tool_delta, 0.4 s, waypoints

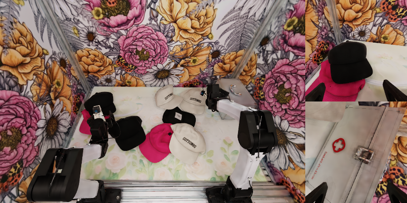R 451 655 570, 69 49 53, 29 -86 41, 93. L -295 648 445, -30 22 93, 95 2 30, 93. Camera 795, 0 76 64, 100 0 0

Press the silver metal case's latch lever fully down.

R533554503484508511499 L500500500
